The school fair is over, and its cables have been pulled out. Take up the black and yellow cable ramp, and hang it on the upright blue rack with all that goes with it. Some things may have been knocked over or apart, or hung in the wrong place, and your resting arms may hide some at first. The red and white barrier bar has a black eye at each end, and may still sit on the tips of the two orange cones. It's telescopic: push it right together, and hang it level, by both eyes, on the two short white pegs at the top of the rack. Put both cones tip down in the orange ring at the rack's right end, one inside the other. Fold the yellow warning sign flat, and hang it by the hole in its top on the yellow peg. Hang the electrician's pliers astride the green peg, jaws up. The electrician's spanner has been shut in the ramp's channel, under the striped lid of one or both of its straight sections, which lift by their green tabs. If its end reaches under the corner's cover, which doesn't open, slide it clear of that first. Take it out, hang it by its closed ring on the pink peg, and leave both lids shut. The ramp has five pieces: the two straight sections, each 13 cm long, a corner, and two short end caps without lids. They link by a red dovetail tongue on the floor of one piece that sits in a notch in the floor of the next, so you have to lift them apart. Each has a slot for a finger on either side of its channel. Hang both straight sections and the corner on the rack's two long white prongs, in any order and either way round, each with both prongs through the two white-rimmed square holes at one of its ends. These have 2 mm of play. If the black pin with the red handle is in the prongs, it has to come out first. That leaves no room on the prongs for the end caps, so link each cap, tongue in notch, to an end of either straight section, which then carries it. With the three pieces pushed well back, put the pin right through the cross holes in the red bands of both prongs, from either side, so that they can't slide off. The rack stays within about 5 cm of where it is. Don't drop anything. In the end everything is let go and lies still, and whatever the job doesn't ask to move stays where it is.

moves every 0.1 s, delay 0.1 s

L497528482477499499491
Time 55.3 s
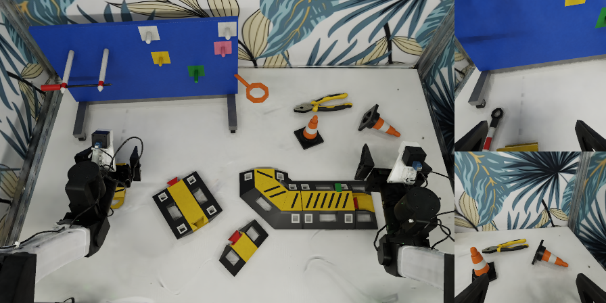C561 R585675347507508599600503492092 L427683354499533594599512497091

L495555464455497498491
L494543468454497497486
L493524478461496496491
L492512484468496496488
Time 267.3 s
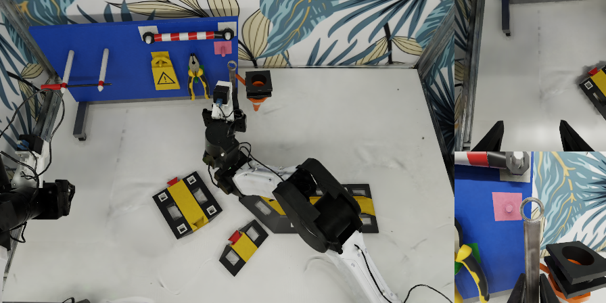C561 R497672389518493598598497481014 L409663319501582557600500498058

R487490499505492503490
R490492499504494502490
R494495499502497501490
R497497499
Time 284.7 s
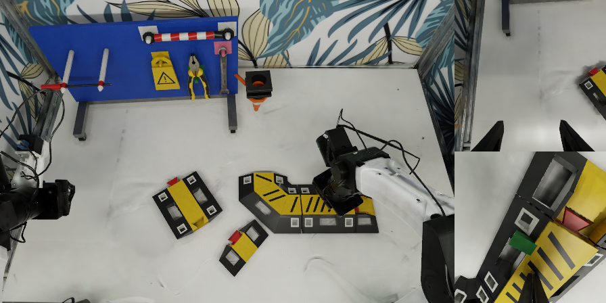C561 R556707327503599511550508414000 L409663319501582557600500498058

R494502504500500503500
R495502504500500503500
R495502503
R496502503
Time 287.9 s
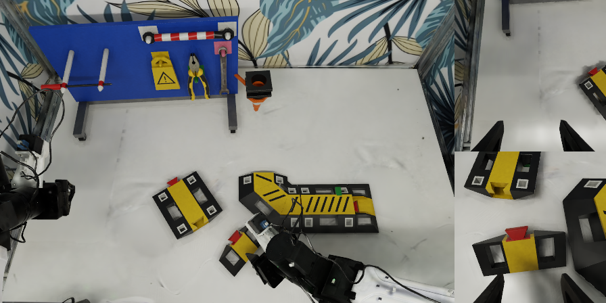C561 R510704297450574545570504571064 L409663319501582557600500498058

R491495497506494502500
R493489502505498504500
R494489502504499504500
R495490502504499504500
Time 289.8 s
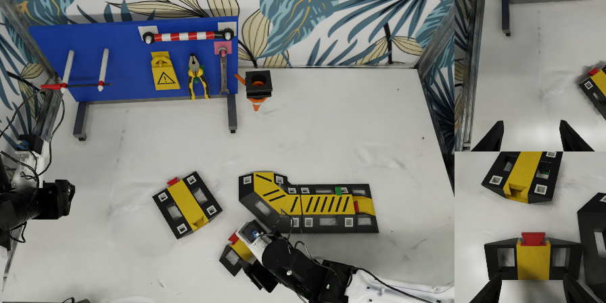C561 R507704297446570547566500575064 L409663319501582557600500498058

R492506507
R491502507
R492501505500500502500
R492502504499499501500
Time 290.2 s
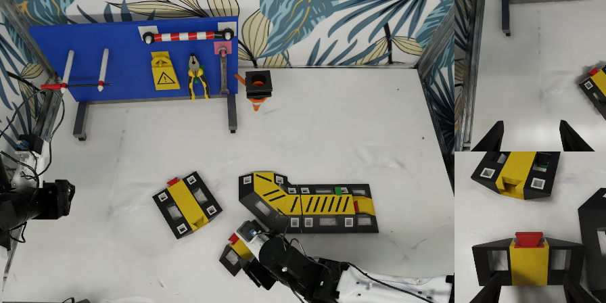C561 R506707299448571547566499575064 L409663319501582557600500498058

R493505504498500500500
R493504504
R492500503
R492497503
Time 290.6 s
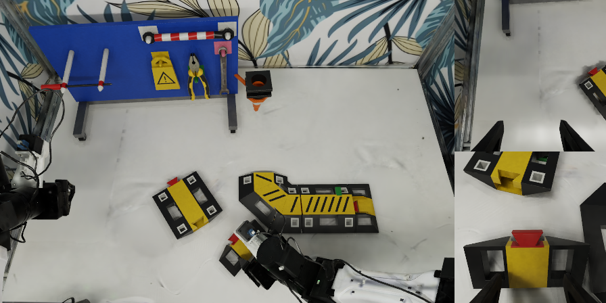C561 R507709299450573546566499575064 L409663319501582557600500498058

R492496503
R492496503
R492497503
R493497502
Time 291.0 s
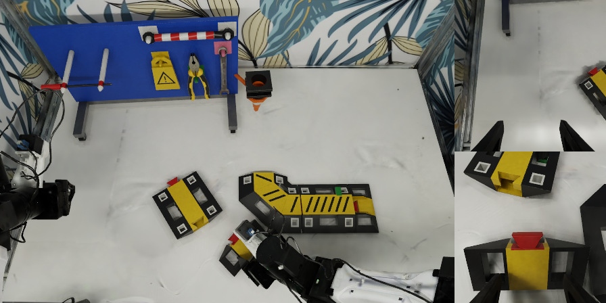C561 R506709300449572547567499574064 L409663319501582557600500498058

R496499500
hold
hold
hold
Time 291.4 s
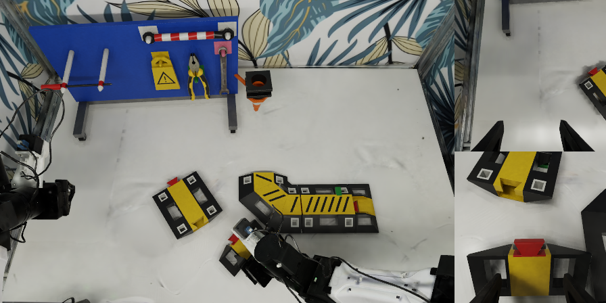C561 R505708300448572546566500575064 L409663319501582557600500498058

hold
R498500501
R496500502500499501500
R495502503
R495502503
R495503503
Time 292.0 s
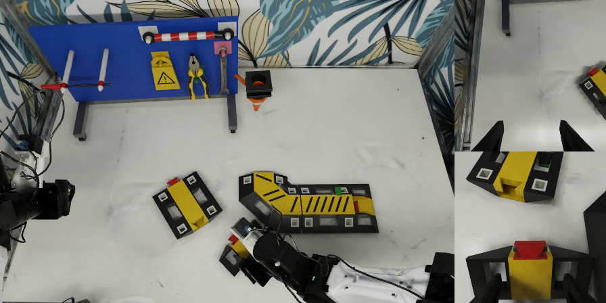C561 R504710300448572546566501575064 L409663319501582557600500498058

R495501503
R495501504
R495502504
R495502503
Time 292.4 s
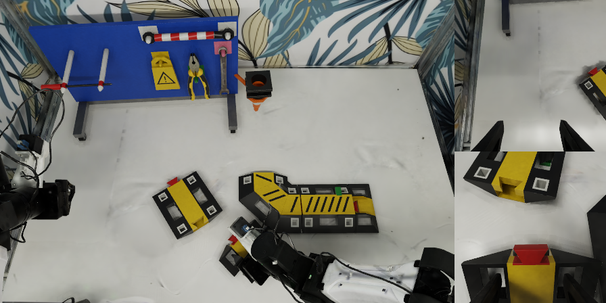C561 R503711301447572545566501575064 L409663319501582557600500498058

R495503503
R496503503500500499500
R497504503
R498503502
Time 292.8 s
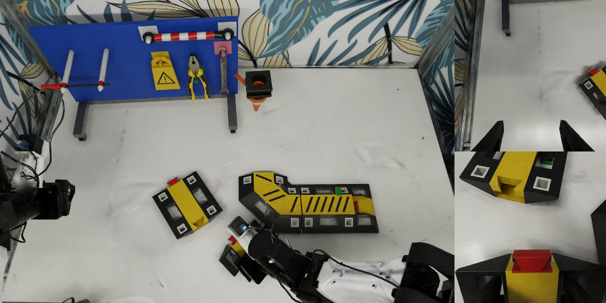C561 R501712302448572545566501575064 L409663319501582557600500498058

R501502501
hold
hold
hold
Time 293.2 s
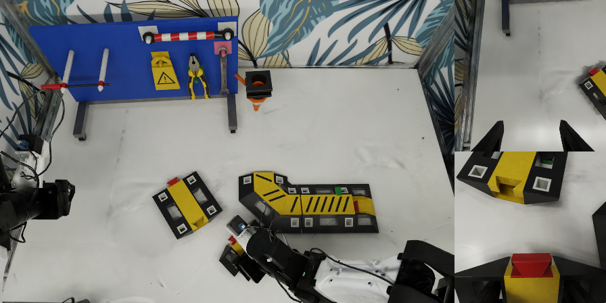C561 R501713302448572545567501575064 L409663319501582557600500498058

hold
R501500500500499499492
R501500500500499499492
R500500499500499499484
R500500499500500500484
R500500499500500500488
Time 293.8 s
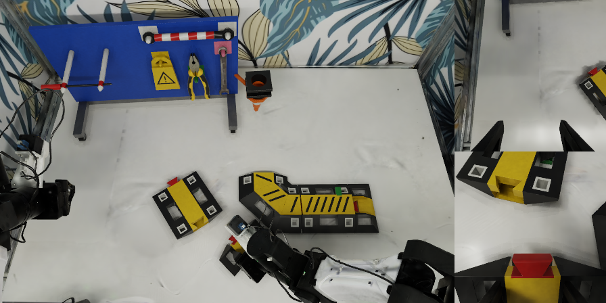C561 R502713303448572545566501575052 L409663319501582557600500498058

R500500499500500500492
R500500499500500500492
R500500499500500500492
hold
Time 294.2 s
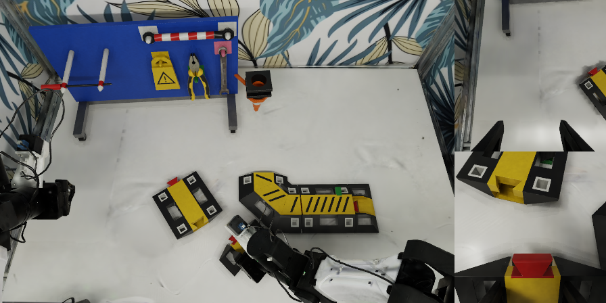C561 R502713303448572545566501575052 L409663319501582557600500498058

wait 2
R502500498499500498490
R504499497
R503496497
R501493497
R502494496498501498490
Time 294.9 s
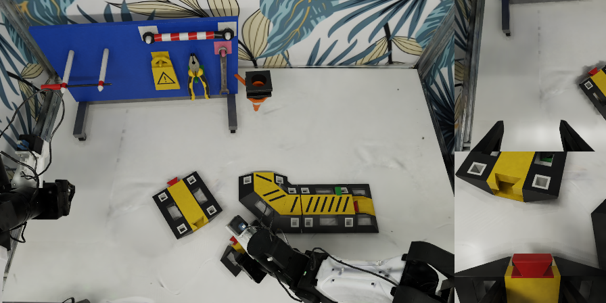C561 R503712302449574544566501575052 L409663319501582557600500498058

R503496496498501497490
R502497496496502495490
R502499496495504494490
R500498497493505493490
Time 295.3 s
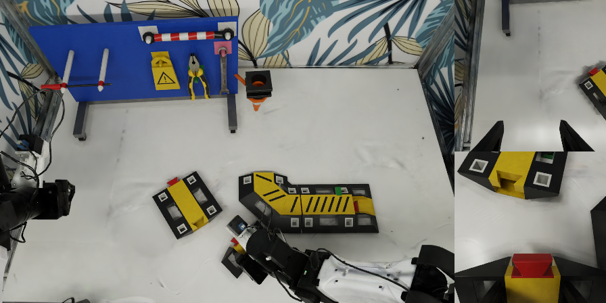C561 R502711301452577542566501575052 L409663319501582557600500498058

R500500497493506492490
R501501498491507490490
R502504497490507488490
R507508493487508484490
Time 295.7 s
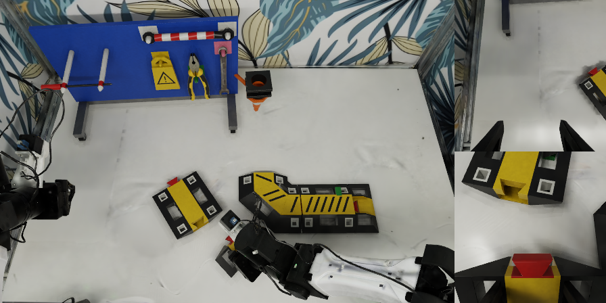C561 R499708301457581538569503572052 L409663319501582557600500498058

R512512488484509481490
R518511482479511475490
R522509478475513470490
R504499485474514471490
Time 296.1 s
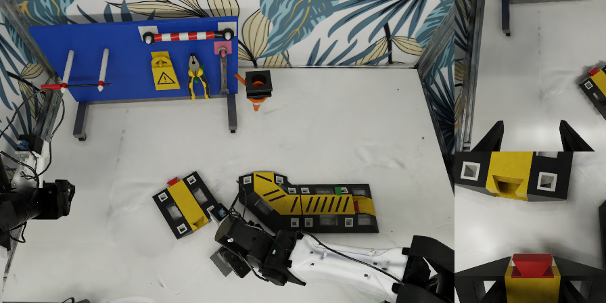C561 R498707300473592528576502565052 L409663319501582557600500498058

R487490492475514473490
R470489506483511484490
R463492515490507493490
R483507510493505493490
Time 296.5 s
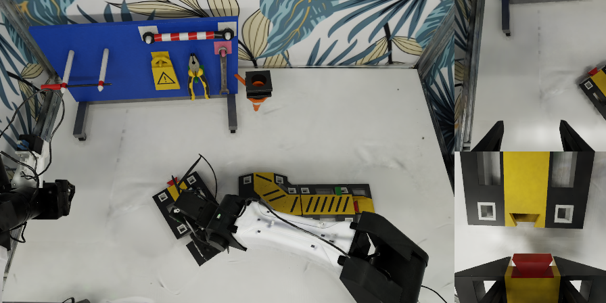C561 R483701305485598516582503557052 L409663319501582557600500498058

R498519506494504492490
R510521500494503491490
R513516498495502492490
R509508497497502495490
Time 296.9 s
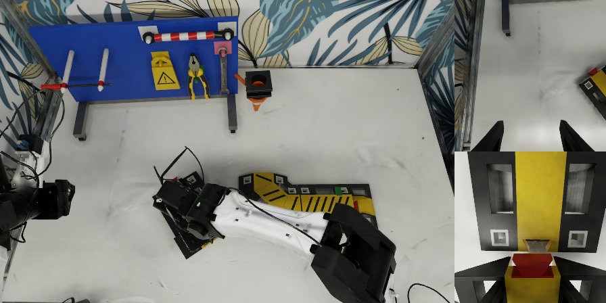C561 R480705307489599513583502555052 L409663319501582557600500498058

R507505497498501496490
R506505498498501496490
R506505498498501496490
R505505498498501497490
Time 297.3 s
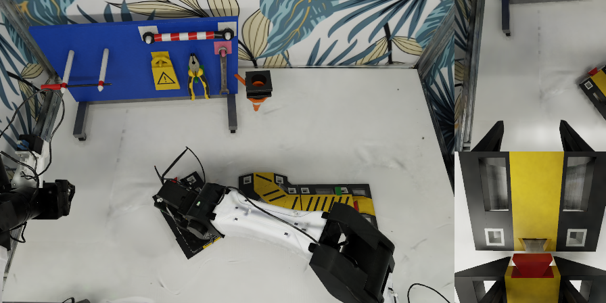C561 R481705307490599512583502555052 L409663319501582557600500498058

R505505498499501497490
R504504499
R503503499
R501502500
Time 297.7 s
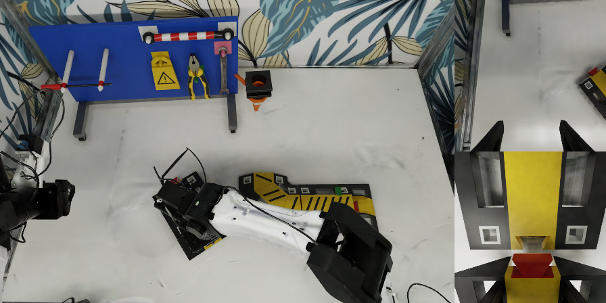C561 R482706306492599511584501555052 L409663319501582557600500498058

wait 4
R498501502
R496502504501500502490
R495503505
R495503506
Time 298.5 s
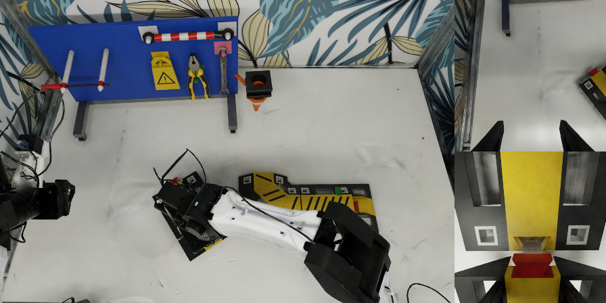C561 R482707306493599510584501554052 L409663319501582557600500498058

R496504506501500501490
R496504506
R495502506
R494499506
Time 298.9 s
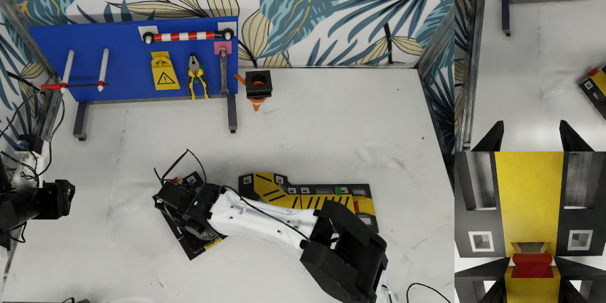C561 R482708307494599510584500554052 L409663319501582557600500498058

R494498506
R496498505
R496498504
R496498504
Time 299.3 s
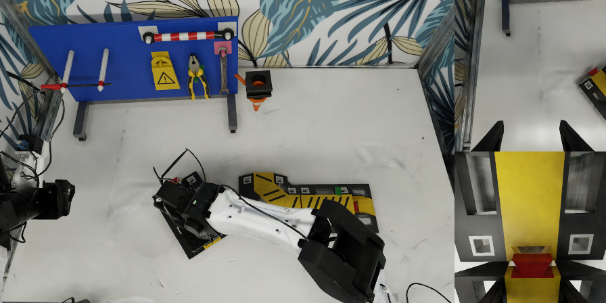C561 R481708308493599510584500554052 L409663319501582557600500498058

R496498504
R497498503
R497499503
R498499502
hold
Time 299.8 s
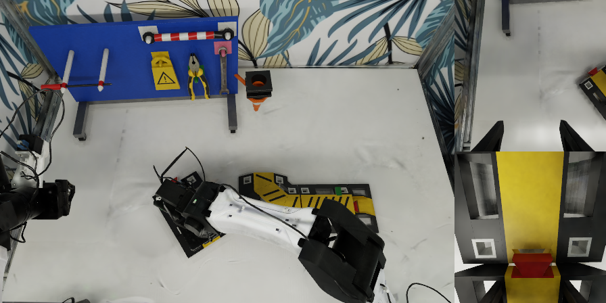C561 R481708308492599511584501554052 L409663319501582557600500498058

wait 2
R499501501
R498503502501500501490
R497505502
R498506502
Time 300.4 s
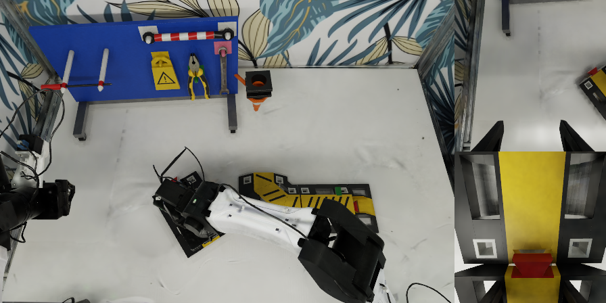C561 R480708309491599511584501554052 L409663319501582557600500498058

R499507501
R500508500
R502509500
R504510499
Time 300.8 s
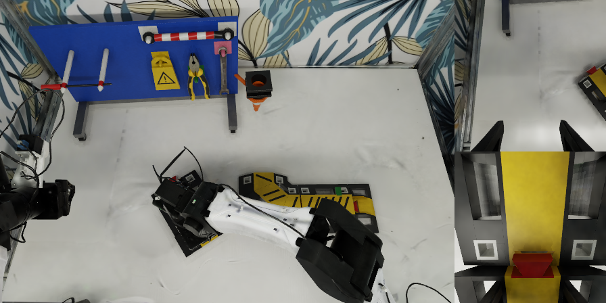C561 R479709309490599512584502554052 L409663319501582557600500498058

R504510498
R505510498
R506510497
R506510497
R506510497
R505510497
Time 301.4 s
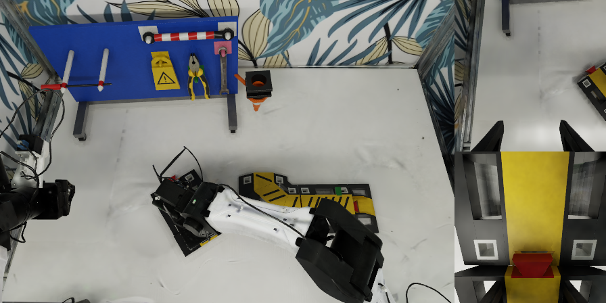C561 R479709310489599512584502554052 L409663319501582557600500498058

R505510497
R505510497
R505510497
R506510497
R505509497
R506510497
R505509497
R502504499500500499490
R499499501500500500490
R500499502
R500499503500501500490
R500499502
R500499502
R499498501
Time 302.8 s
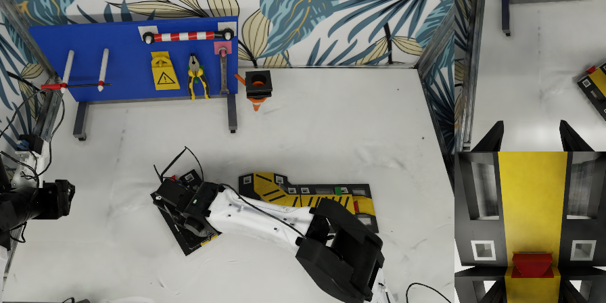C561 R479709310490599512584502554052 L409663319501582557600500498058

R499498501
R499498501
R499498501
R499498501
R500498501
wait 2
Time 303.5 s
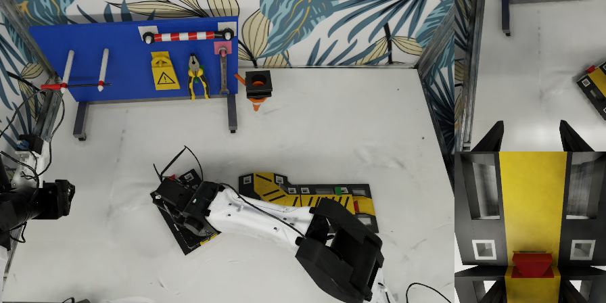C561 R479709310489599513584502554052 L409663319501582557600500498058

hold
R501502500
R501505500
R501506500
R501507500
R500508499
R499509498499500499490
R499509498
R499508498
R499505498
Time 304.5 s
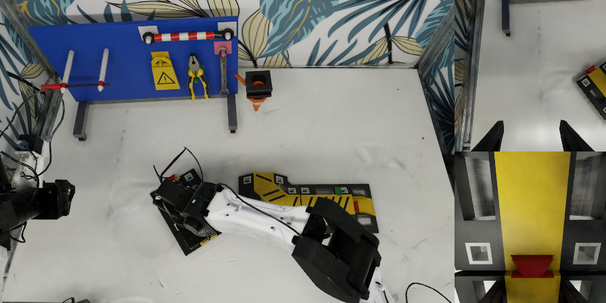C561 R479711310491599512584501554052 L409663319501582557600500498058

R499502498
R499502498
R499502498
R499502498
R500502498
R500502498
R500502499
R500502499
R500502499
R501502499
R501502499
R501502499
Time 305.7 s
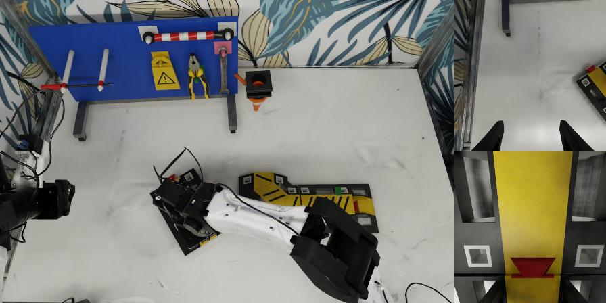C561 R478711310490599512584502553052 L409663319501582557600500498058

R501502499
R501501499
R501501499500499499514
R501501499500499499513
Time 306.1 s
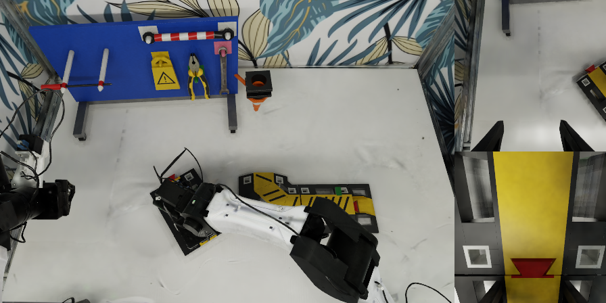C561 R478712310490599512584502553054 L409663319501582557600500498058

R501501499500500499510
hold
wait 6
R508491496499500497500 L489487520509507519500
R514482491497500495500 L478473539519514537500
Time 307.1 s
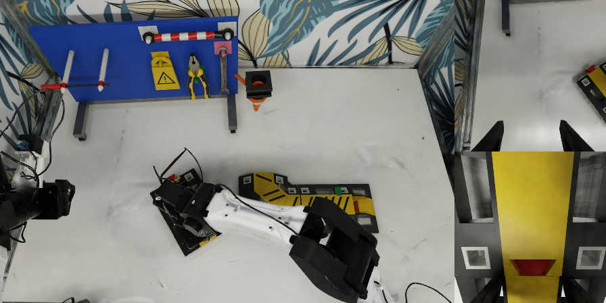C561 R479712310491599512585501553064 L409662319500581558600502497058

R507467498502501499500 L478468549525520547500
R495452508507502506500 L481467550527522550500
R518444511510506508500 L486465548527522550500
R546441512512509507500 L489462547528522550500
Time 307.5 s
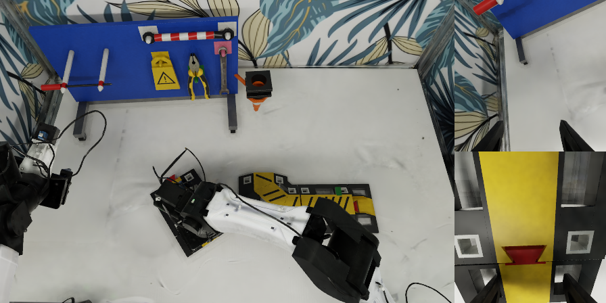C561 R481707310493599513585499552064 L406658332485563576587545480058

R572446510512512505500 L490459545529522550500
R581453512512513504500 L492458543530522550500
R579459512512512504500 L494458541530522550500
R577462509512511504500 L495460539530522551500
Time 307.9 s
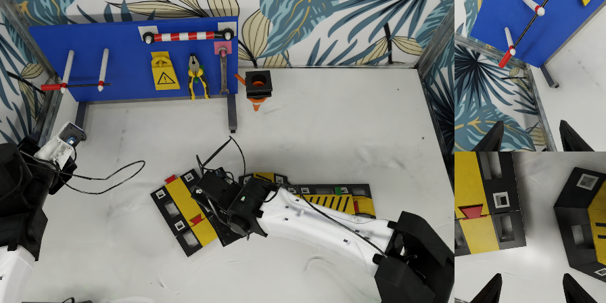C561 R507693310494597523591496541064 L404653344483537591553582477058

R574462508513509504500 L496467536528521549500
R574463507512507503500 L498471533526521548500
R573464506512506503500 L492486531518516537500
R572466504511504503500 L487499530512510526500
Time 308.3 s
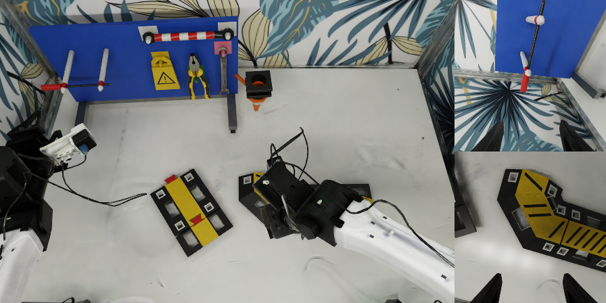C561 R532682312493593535596497528064 L400653355491515598513598486058

R569466503511502504500 L490500530507506516500
R566466503511501505500 L494496532506503510500
R565466505512502506500 L499484535507503506500
R564467506512504506500 L502480538507503504500
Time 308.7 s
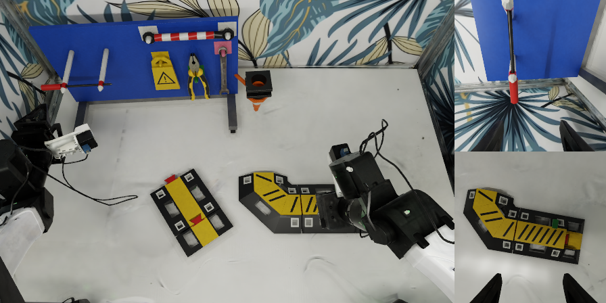C561 R557671315495588548599498514064 L396658364494514599502599486058

R560471505511508504500 L503484527506502503500
R554474504510511502500 L502488514504501502500
R528479503508505502500 L500491505504500502500
R507481504507499502500 L500491503504500502500
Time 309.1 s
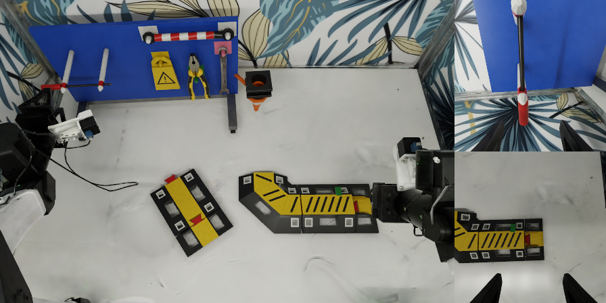C561 R579667315505585552600499493064 L398657370497512599500599488058

R494483504507494502500 L500491503504500501500
R493484504507495502500 L499492503503500501500
R494485504507496501500 L499494503
R495485504507496501500 L500495503
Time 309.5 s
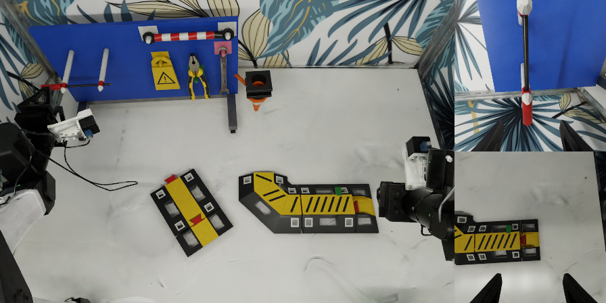C561 R579666315503585553600499495064 L398655371496510599500600490058

R496486504506497501500 L500497502
R497490504505498501500
R498495503
R500498502
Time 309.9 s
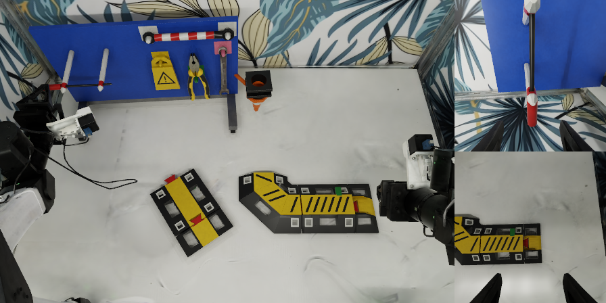C561 R578663316501582557600501498064 L398654371496509600499600491058

R500499502
hold
hold
hold
